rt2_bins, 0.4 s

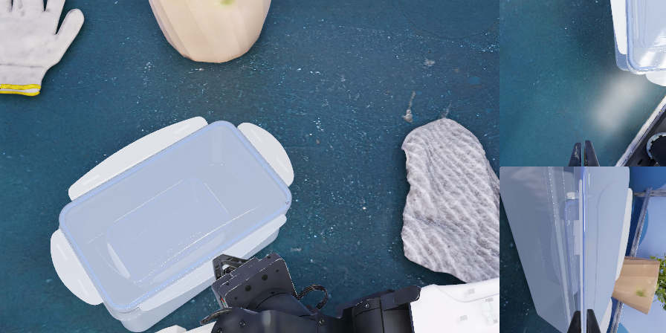R 111 25 110, 70 50 -51, 41 30 86, 1. L 205 310 182, 17 -29 -94, -86 -52 0, 0. Camera -129 -3 731, 50 1 -86, 2 -100 0

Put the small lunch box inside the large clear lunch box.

0 128 128 128 128 127 127 220 128 128 128 128 128 128 255
